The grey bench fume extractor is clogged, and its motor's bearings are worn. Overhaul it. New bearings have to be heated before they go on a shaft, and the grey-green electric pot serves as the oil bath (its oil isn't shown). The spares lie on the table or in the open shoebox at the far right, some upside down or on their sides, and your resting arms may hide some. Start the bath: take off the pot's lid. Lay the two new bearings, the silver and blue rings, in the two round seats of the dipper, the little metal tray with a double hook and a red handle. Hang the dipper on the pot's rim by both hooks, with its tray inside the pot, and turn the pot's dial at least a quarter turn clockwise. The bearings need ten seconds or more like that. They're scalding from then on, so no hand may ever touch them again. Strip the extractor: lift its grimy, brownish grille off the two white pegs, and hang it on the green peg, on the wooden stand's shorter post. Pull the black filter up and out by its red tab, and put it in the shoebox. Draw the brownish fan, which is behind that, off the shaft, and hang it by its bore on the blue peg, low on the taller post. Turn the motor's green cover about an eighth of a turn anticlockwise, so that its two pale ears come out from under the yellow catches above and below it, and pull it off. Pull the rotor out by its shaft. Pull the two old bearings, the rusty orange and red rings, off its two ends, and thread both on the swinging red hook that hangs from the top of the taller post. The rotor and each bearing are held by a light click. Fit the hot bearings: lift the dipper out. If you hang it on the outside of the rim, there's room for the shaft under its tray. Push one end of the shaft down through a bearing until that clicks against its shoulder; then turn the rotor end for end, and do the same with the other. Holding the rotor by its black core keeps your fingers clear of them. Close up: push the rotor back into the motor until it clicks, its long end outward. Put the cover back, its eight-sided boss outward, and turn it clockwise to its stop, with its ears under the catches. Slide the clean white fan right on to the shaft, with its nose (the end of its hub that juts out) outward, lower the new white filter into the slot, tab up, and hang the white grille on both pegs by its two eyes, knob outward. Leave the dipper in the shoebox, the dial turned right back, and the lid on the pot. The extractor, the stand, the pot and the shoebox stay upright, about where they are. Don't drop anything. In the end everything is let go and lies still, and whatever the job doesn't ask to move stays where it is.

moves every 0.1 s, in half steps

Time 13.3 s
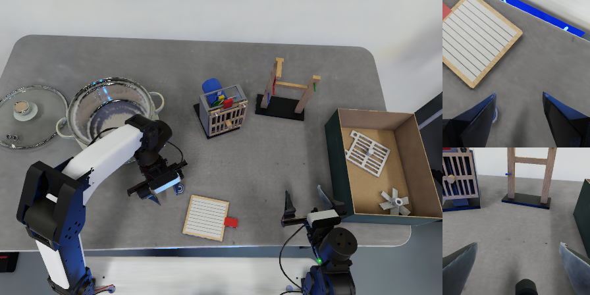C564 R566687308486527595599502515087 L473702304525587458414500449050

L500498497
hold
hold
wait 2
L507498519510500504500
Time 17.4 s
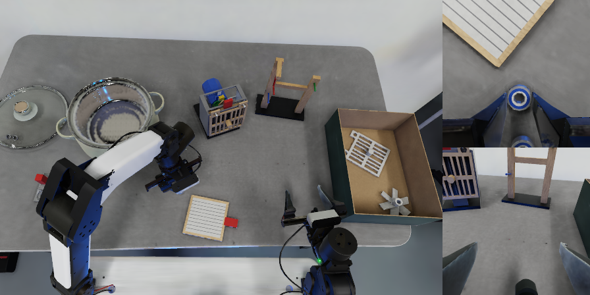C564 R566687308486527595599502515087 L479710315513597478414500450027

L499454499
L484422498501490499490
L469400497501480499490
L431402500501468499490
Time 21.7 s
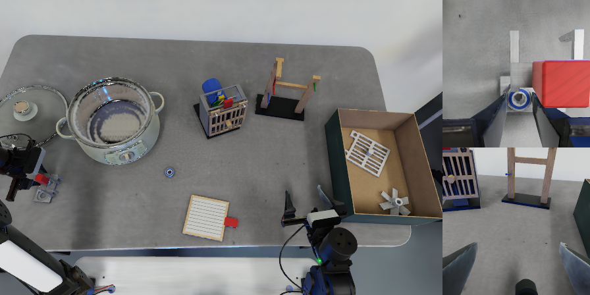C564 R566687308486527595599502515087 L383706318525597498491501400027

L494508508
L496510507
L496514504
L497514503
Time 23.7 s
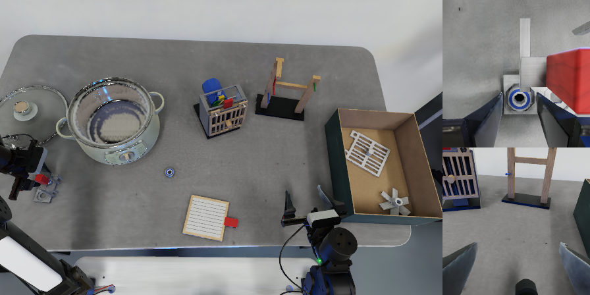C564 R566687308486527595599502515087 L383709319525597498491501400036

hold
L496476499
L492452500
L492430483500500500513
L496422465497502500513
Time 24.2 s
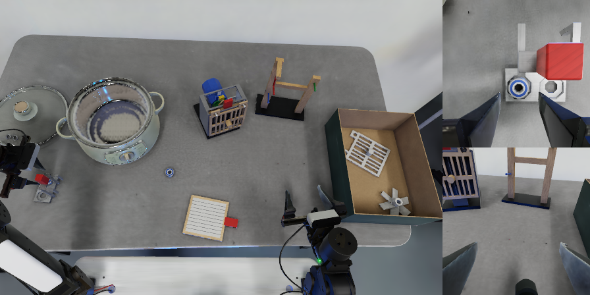C564 R566687308486527595599502515087 L381700318525597499492501400044

L501420426497502500508
L506424400
L520424389
L533424393497506500500
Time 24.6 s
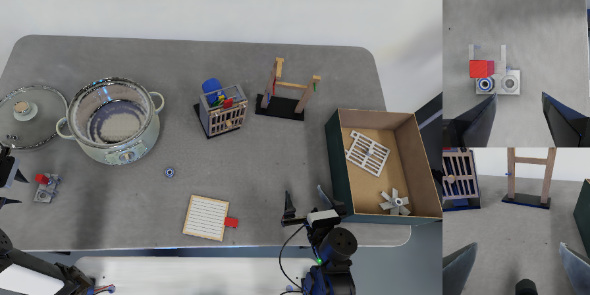C564 R566687308486527595599502515087 L382685301524597500493501400049

L565428418497508500500
L592434436496510501500
L615458481497510500500
L626480512497506500500
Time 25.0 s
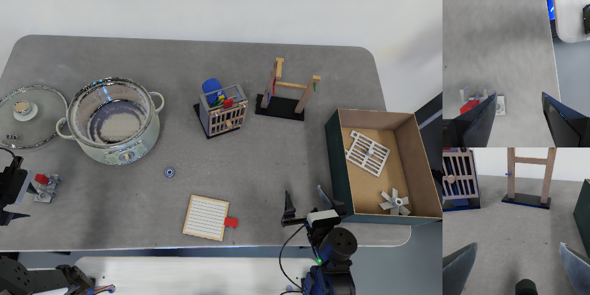C564 R566687308486527595599502515087 L400675293522598497485500401049

L625500537497504500500
L621508550
L616518557501498499500
L615522558503498497500
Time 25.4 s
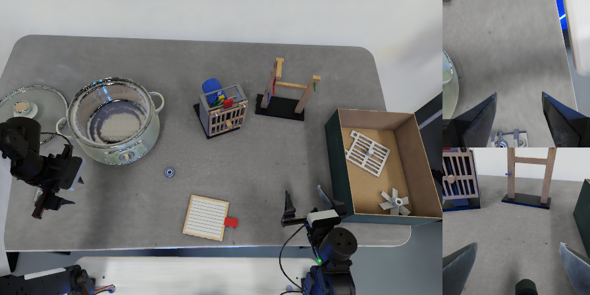C564 R566687308486527595599502515087 L423677302521598495479499402049

L616528560503498497500
L618530561503500497500
L616532563
L616534563504500496500
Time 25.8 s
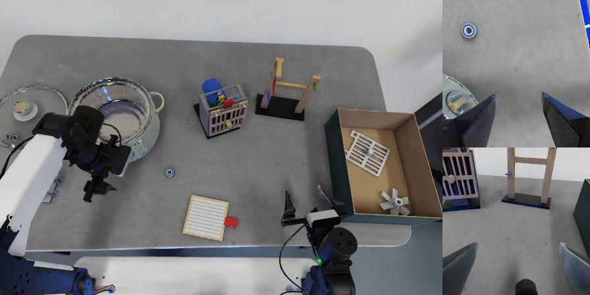C564 R566687308486527595599502515087 L445684312521597494476499403049

L614538563503500494500
L612542564503502494500
L591542562
L573540561
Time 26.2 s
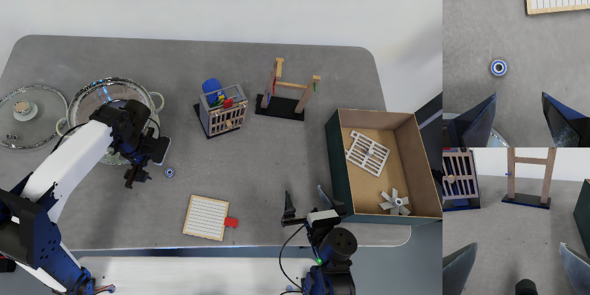C564 R566687308486527595599502515087 L463693323522597493474499403049

L545536540501498496500
L528534523
L518528510
L515528505
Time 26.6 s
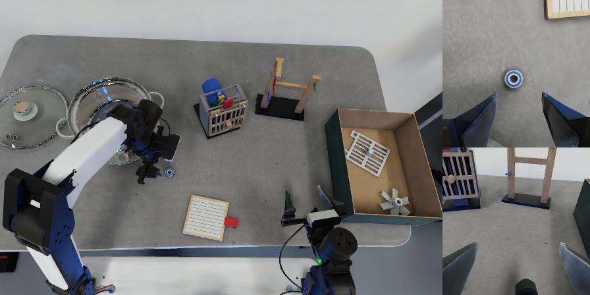C564 R566687308486527595599502515087 L467699326523597493475499403049

L513516502
L508506503
L508500503
L507500502
L507500502
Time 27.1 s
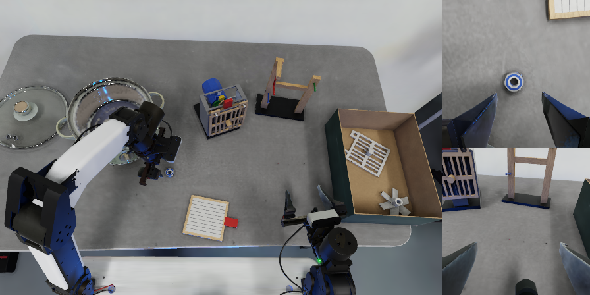C564 R566687308486527595599502515087 L468700326523597494475500403049

L506500503
L504500501
hold
hold
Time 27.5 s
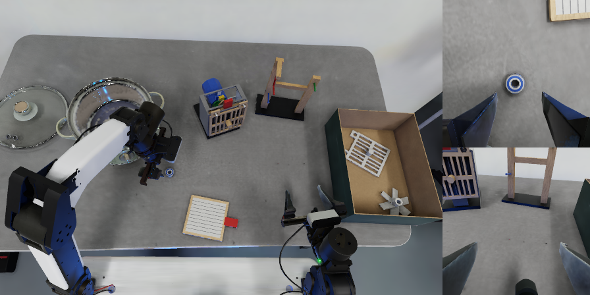C564 R566687308486527595599502515087 L469701326524597494475500403049

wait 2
L503508506
L505516511
L508524509
L510526504
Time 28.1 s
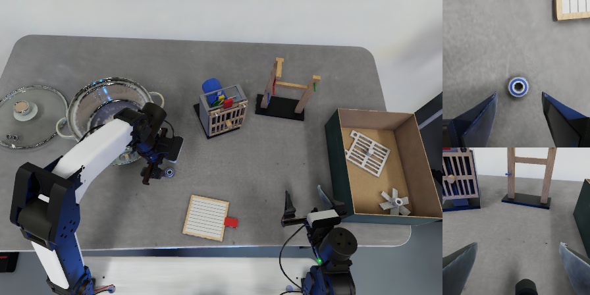C564 R566687308486527595599502515087 L470704328524597493475500403049

L508530500
L508534500
L507528502
L504520501
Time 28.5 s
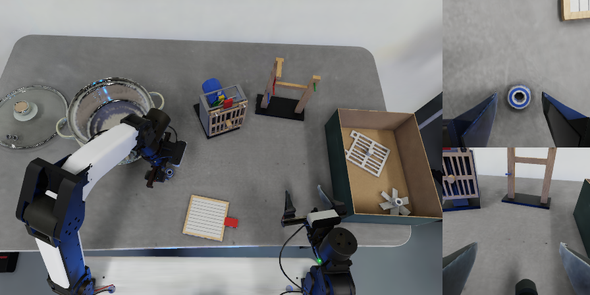C564 R566687308486527595599502515087 L471709327524597493475500403049

L501512501
L501508501
L500504500
hold
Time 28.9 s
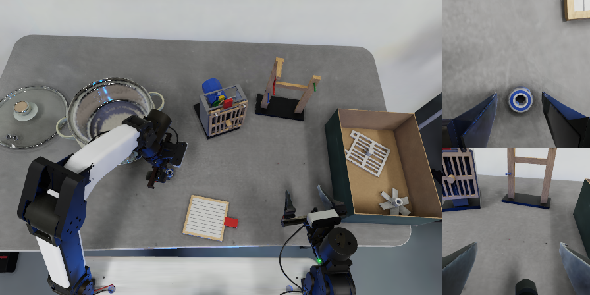C564 R566687308486527595599502515087 L472711327524597494475500403049

L499502499501502501460
L500502500501502501460
L499500501500500500464
L497500503501500501473
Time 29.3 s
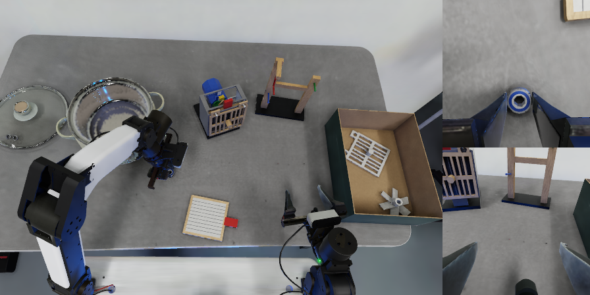C564 R566687308486527595599502515087 L472711327524597494475500403027

L497500503500500500473
L499500501500500500473
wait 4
L500478500
L500456500
L491432473
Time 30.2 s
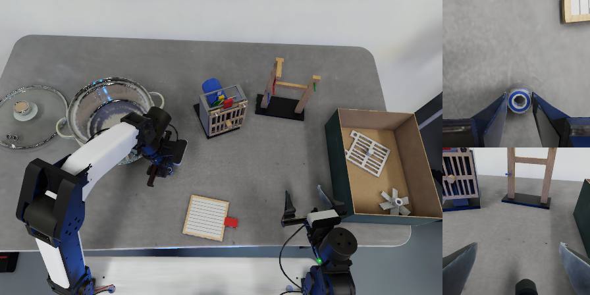C564 R566687308486527595599502515087 L471706327524597494475501403027

L484420446500498500490
L463416424499492501490
L448420417497486503490
L428424422496480501490
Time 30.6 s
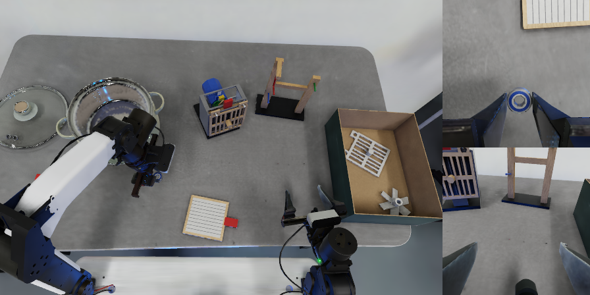C564 R566687308486527595599502515087 L464690315525597497480502402027

L415428429496478501490
L406434435496476501490
L402438436496476501490
L396446439496476501490
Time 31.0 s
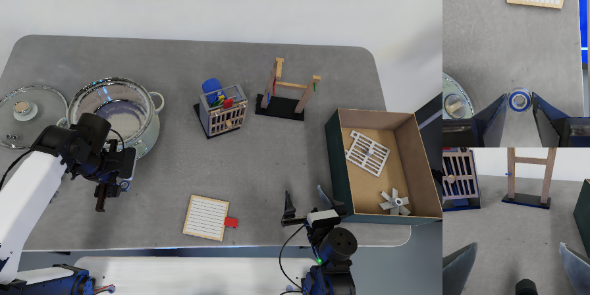C564 R566687308486527595599502515087 L446677305524597501497502400027

L395454440497476500490
L391462444496474499490
L389468449496474499490
L386480454499472499490
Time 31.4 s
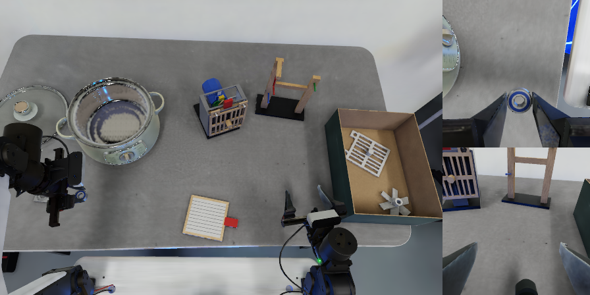C564 R566687308486527595599502515087 L423670296523597504518500402027

L386488457499472499490
L385504467500470497490
L384518475501470499490
L391540494501468499490
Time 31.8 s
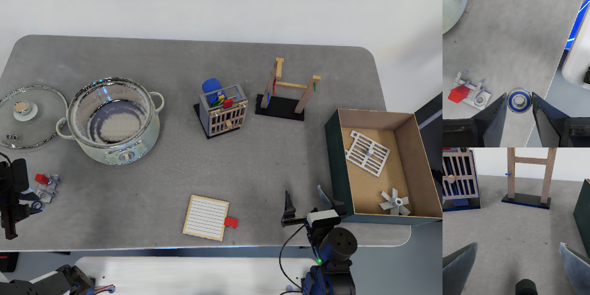C564 R566687308486527595599502515087 L400672290523597509540499408027

L395556510503466500490
L410576531503468500490
L424586545504470501490
L449588563504476501490
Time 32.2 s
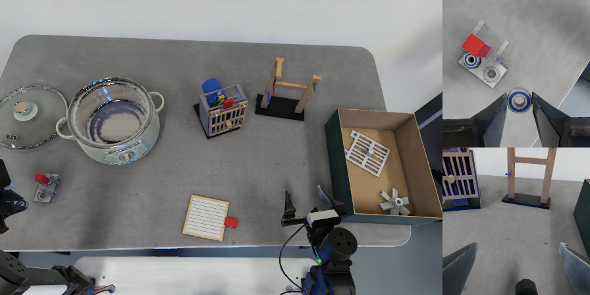C564 R566687308486527595599502515087 L384687296521597513557499418027

L465586573504480501490
L483568566503488500490
L495552552503492500490
L504540530
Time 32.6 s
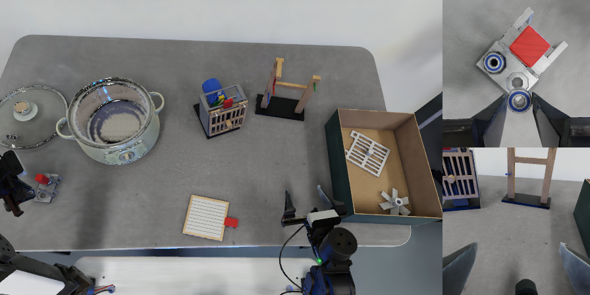C564 R566687308486527595599502515087 L380700306519597515562500421027

L508538514
L507534507
L507530507
L506516506
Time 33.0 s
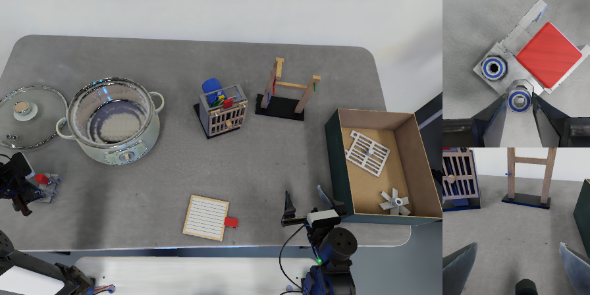C564 R566687308486527595599502515087 L381706308519597515562501422027

L506506503
L507500502
L507500502
L506500500
L506498500
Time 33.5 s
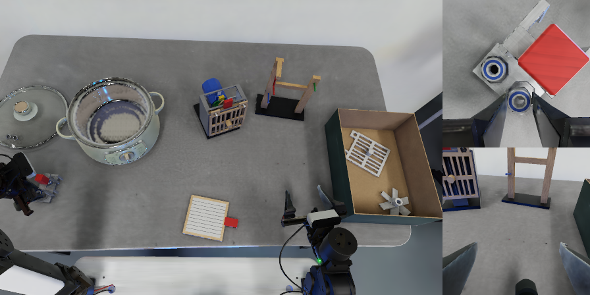C564 R566687308486527595599502515087 L381707308519597516562501422027

L506498500
L504500499
L501500499
hold
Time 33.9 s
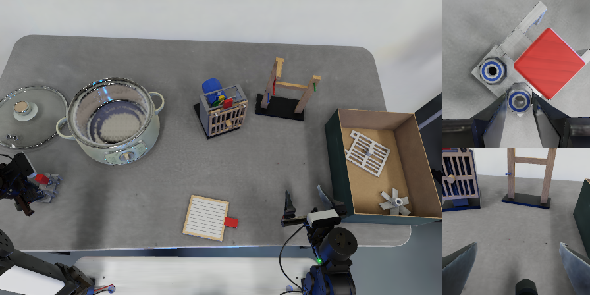C564 R566687308486527595599502515087 L382707308519597516562500422027

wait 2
L500504500
L503510500
L503510500
L501510501
L500512503
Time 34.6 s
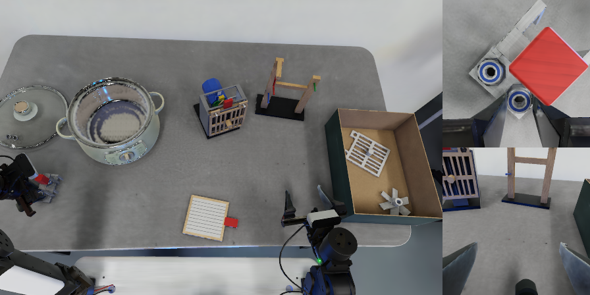C564 R566687308486527595599502515087 L382708308519597516563501422027

L499510501
L499506501
hold
hold
hold
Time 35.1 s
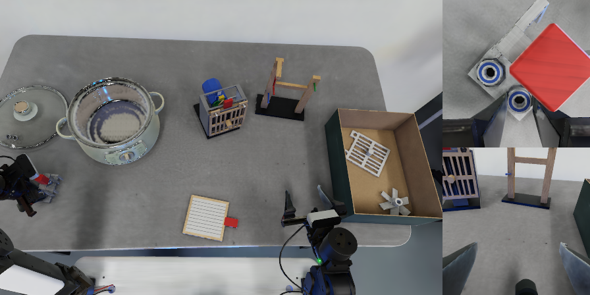C564 R566687308486527595599502515087 L382709308519597516563500422027

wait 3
L500502500
hold
L500502500500500500514
L501502499500500500510
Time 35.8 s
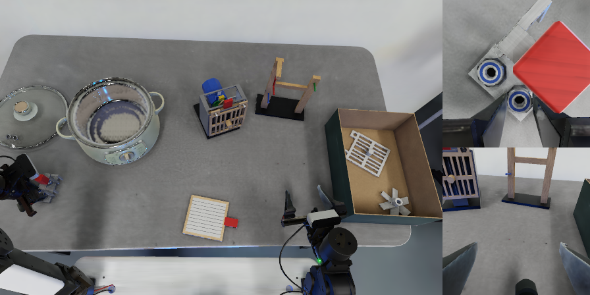C564 R566687308486527595599502515087 L382709308519597516563501422032

L501502499499500499508
hold
hold
hold
L499476499
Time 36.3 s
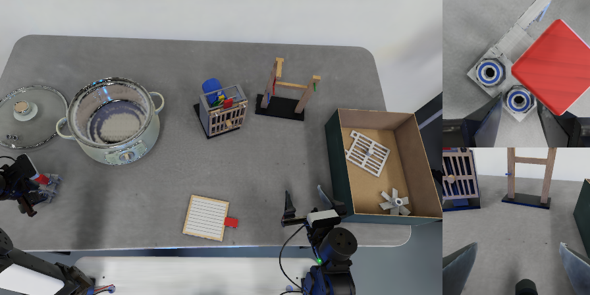C564 R566687308486527595599502515087 L382709308520597515563500422036

L496452496
L486430486504488499507
L481422474507478496507
L477420464513456493505
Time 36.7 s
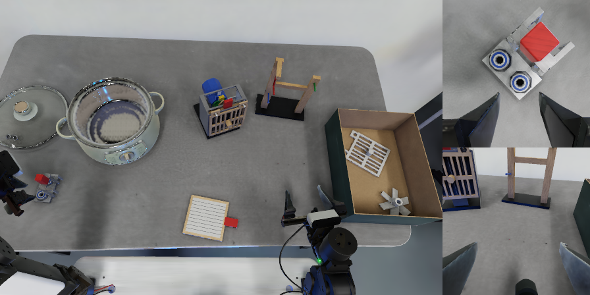C564 R566687308486527595599502515087 L379696305519596521570502429042

L481422460519438488500
L509424478521428485500
L538426496521426485500
L561432517520432486500
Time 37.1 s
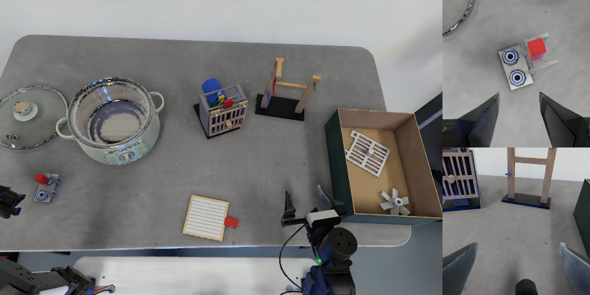C564 R566687308486527595599502515087 L382682301512591540593503464043

L566440525519438488500
L548474529513456490500
L524502527509472494500
L502520523503484500500
